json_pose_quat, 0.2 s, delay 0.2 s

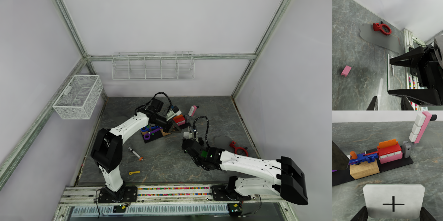R 252 -89 169, 84 10 -54, 10 -99 -3, 61. L 288 -25 213, -18 -88 -45, -84 -10 53, 29. Camera -114 58 871, 64 -2 -77, -2 -100 1
{"right": {"position": [0.252, -0.089, 0.169], "rotation": [0.036, -0.875, -0.038, -0.480], "gripper": 0.061}, "left": {"position": [0.288, -0.025, 0.213], "rotation": [0.491, 0.719, -0.455, 0.189], "gripper": 0.029}}

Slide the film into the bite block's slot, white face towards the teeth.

{"right": {"position": [0.252, -0.089, 0.168], "rotation": [0.037, -0.876, -0.039, -0.480], "gripper": 0.050}, "left": {"position": [0.288, -0.038, 0.208], "rotation": [0.490, 0.720, -0.454, 0.187], "gripper": 0.028}}
